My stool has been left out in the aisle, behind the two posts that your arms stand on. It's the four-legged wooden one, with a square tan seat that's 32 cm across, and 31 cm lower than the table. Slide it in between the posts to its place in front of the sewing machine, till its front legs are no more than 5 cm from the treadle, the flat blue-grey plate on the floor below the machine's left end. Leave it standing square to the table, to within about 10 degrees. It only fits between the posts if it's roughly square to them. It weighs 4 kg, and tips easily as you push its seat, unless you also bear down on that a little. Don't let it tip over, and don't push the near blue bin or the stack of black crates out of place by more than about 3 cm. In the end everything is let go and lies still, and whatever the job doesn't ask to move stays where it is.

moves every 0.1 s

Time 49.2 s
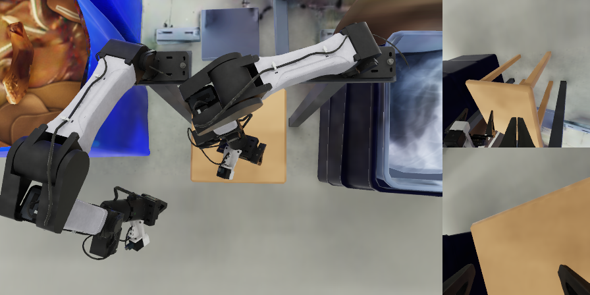C584 R504743259525586455413540528091 L446725226548588501414546522002

R512499478517484499500 L521522518508487487500
R511498486516487498500 L518519517507489488500
R515500482517484498500 L520520519508488487500
R518503485520483497500 L521520520509487486500
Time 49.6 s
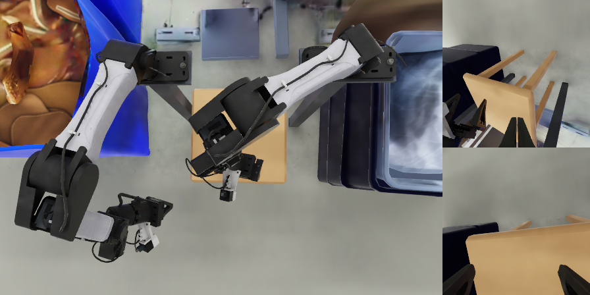C584 R501744247524591465407531517091 L448732225553584507415552512002

R518504493519486496500 L518517518509489488500
R522508494520485496500 L519517522510489488500
R528511503522486494500 L519514525511490487500
R526513506523486494500 L518515522510490487500
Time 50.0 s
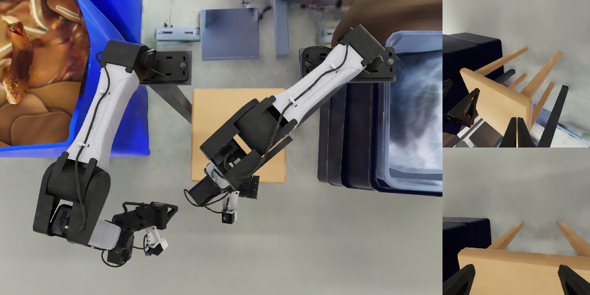C584 R500745235522594475403525507091 L451738222557581514418557503002

R525508512520489494500 L516510525510493489500
R524506515519490494500 L516508526511495490500
R522505518519491494500 L515507524510496491500
R520507516518491495500 L515510521509497492500
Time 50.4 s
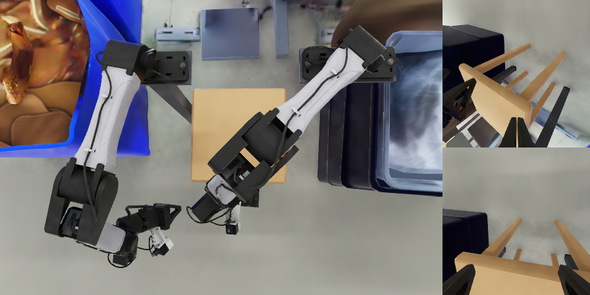C584 R500747230522596483403523502091 L453742222559578518421561499002

R522505516517490495500 L515509523510497493500
R522504518517491495500 L514507524510498493500
R521504520516491495500 L512506523510498493500
R520504520516491495500 L512506522510499493500
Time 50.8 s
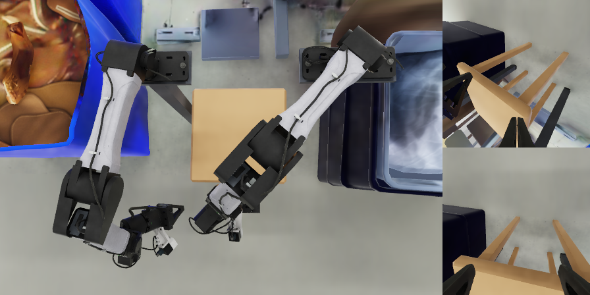C584 R501748227521597487402521498091 L454745222560577520422562497002

R519504520516491495500 L512506522510499493500
R519504520515491495500 L512505523510499493500
R519503522514492494500 L511503524510499494500
R520502526514493494500 L510501524509500494500
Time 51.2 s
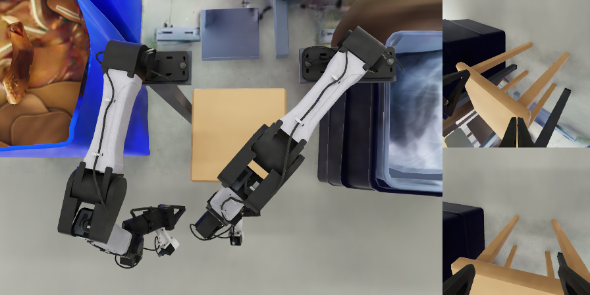C584 R501748225521597490402520496091 L455746222561576522422563496002

R519502527513494494500 L509500524509500495500
R519502526513494494500 L509500524509500495500
R519502526513494494500 L509500524509500495500
R519502526512494494500 L509500524509500495500
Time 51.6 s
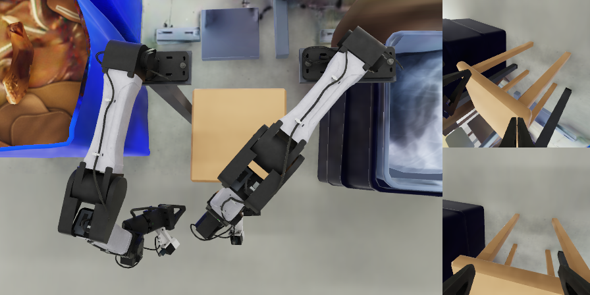C584 R501749226521597493402521495091 L455746222562576523423564497002

R518501524511495494500 L508500522509500495500
R516499520510496495500 L506501519507500496500
R513499517508498495500 L504500512505500498500
R510498513506499496500 L502499505
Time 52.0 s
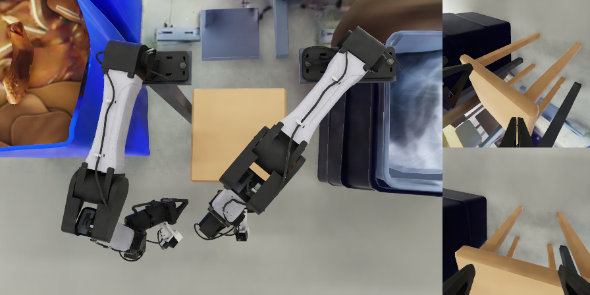C584 R504749230524597500403524492091 L457746227564571527425567501002

R506498508504500497500
R503498504
R501499502
L499499498
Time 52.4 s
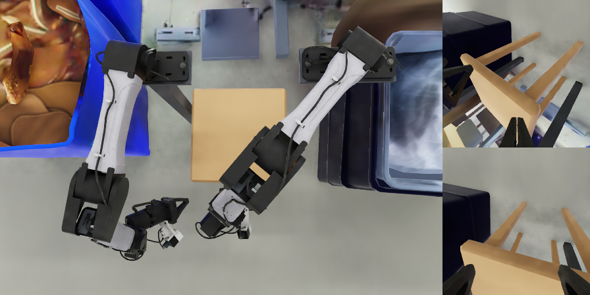C584 R506749232526596503404526493091 L457746228565571528426567502002

L499499498
L499499498
L499499498
L499499498
L499499498
L499499498
L499499498
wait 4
R499512497 L501509500
R500524495 L504519501
R501534495 L506528502
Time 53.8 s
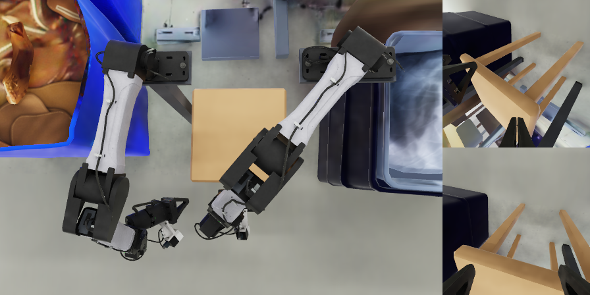C584 R504753231525597502404525493091 L458748228564571528426567501002

R504537498 L507536504
R505539498 L507536505
R504537497 L505531501
R504533497 L504525496496501500500
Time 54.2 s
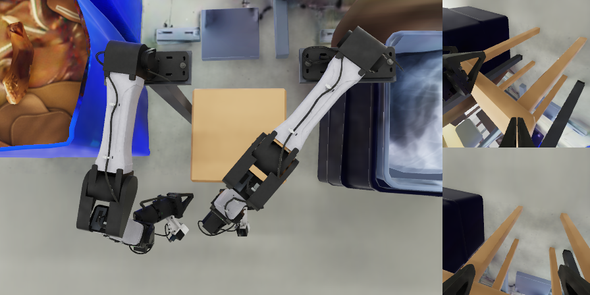C584 R504766230525597502403525492091 L460756232564570531425567503002

R505527499 L503521493495502500500
R506517500 L503517493496502500500
R506508506 L503519494496501500500
R506502510 L504519495496501500500
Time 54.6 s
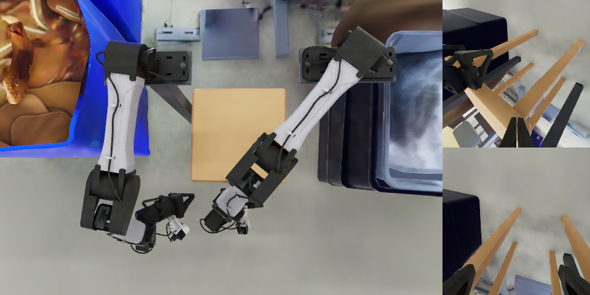C584 R505773231525597502403525492091 L460759231564571530425566502002

R506500512 L504519496497501499500
R505500514 L504518497497501499500
R501498509 L503517496497502499500
R495495505 L503515499
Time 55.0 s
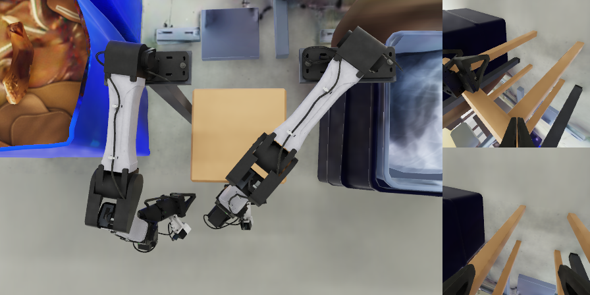C584 R508774234527596503404527493091 L461762231564571530425566502002

R495494510 L504515498
R495494512 L504514497497501500500
R495494513 L503513496497501500500
R496494513 L502511495497501500500
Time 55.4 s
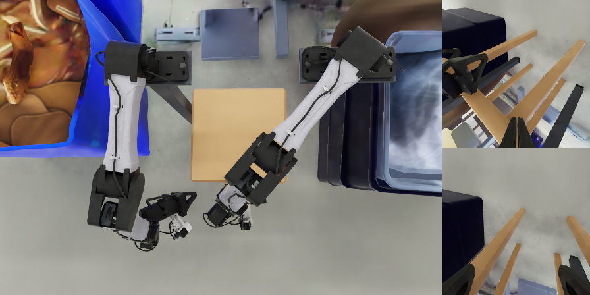C584 R508774233527596499404527493091 L461763232564571530425566503002

R496494513 L501510494496501500500
R496495513503498500500 L501510496497501499500
R496495513503498500500 L501510496497501499500
R496495513503498500500 L501509497
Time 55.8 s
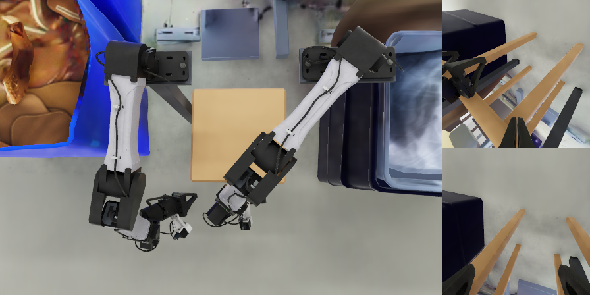C584 R507774233527596499404526493091 L461765231564571529425566502002

R497495513504498500500 L501505498
R497495513504498500500 L501501497
R497495513504498500500 L500500496
R497495513504498500500 L500500497
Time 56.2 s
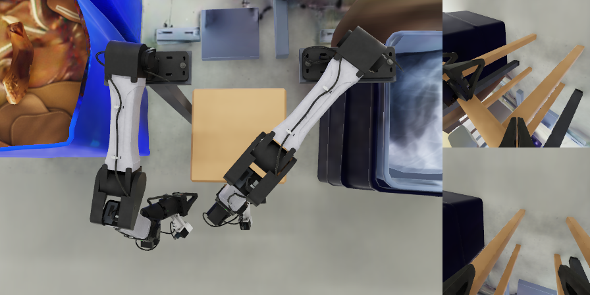C584 R507774233527596498404526493091 L462766231565571528426567501002

R497495513504498500500 L500499499
R497495513504498500500
R497495513504498500500 L500500502
R497495513504498500500 L500500502
R497495513504498500500 L500500502
R497495513504498500500 L500500502
R497495513504498500500 L500500502
R497495513504498500500 L500500502
R497495513504498500500 L500500502
R497495513504498500500 L500500502
R497495513504498500500 L500500502
R497495513504498500500 L500500502
R497495513504498500500 L500500502
R497495513504498500500 L500500502
R497495513504498500500 L500500502
R501496526508495500500 L511503512
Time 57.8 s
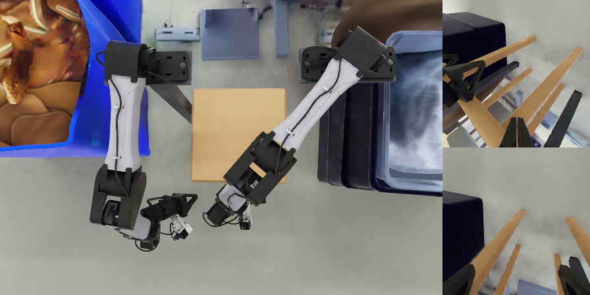C584 R507774233527596498404526493091 L462766230565571527426567501002

R505498539512491499500 L522505522
R504497538512492499500 L520504518
R504498539512492499500 L514498507499500501500
R506500540513493498500 L506492500499501501500
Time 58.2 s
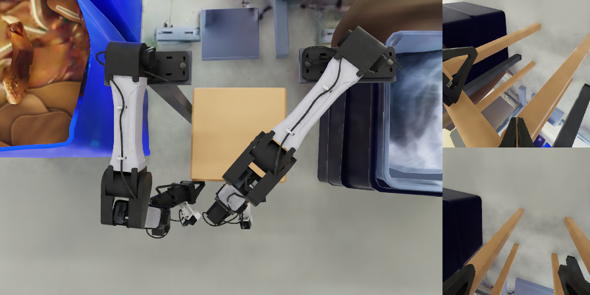C584 R507773234526597499404526491091 L467770241565570531426567504002

R507500540513492498500 L504490509503501501500
R508501543514492498500 L505490517505500501500
R508500547514492498500 L506490525507499500500
R509500552514492498500 L507490532508499500500
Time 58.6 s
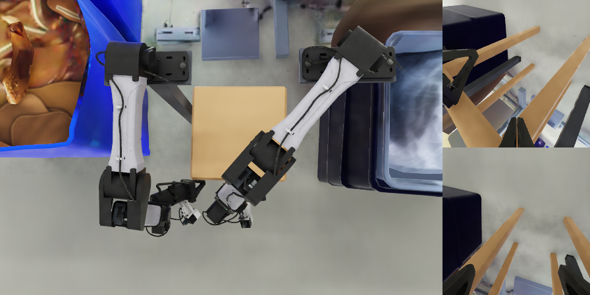C584 R507773236526597501404526490091 L468769242565571529426567504002

R509501555514492498500 L507490535509498500500
R508501555512492498500 L507491536508498500500
R507501552511492499500 L506491535507498500500
R506501550510492499500 L505490532506498501500
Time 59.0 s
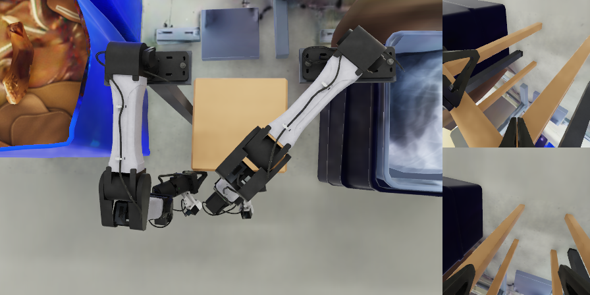C584 R507773244527596504404527489091 L470769250565569532426567505002

R506500547509492500500 L504490530505498501500
R506500546508492500500 L503490529505497501500
R506499546508493501500 L503491528504497501500
R507500546508493502500 L502491529504497501500
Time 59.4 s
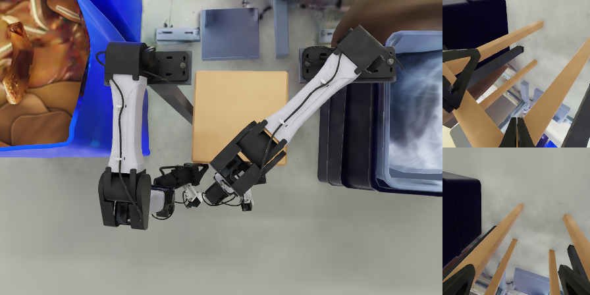C584 R507772250525597503404526488091 L471768257565569533426567505002

R507501541509493502500 L501491523504498501500
R508501540509494502500 L501491520504498501500
R508501539509494502500 L500491518504498501500
R508501540509495503500 L500491517504498501500
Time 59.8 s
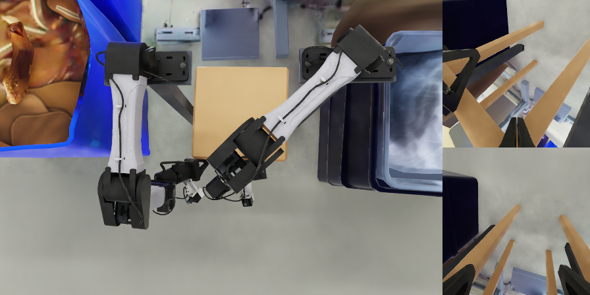C584 R507771253522597502403522487091 L471768260565569533426567505002

R508502539510495501500 L500491516504498501500
R509502541511495501500 L500491516505497502500
R510503542511494501500 L500491516505497502500
R510502544511494502500 L500491516504497502500
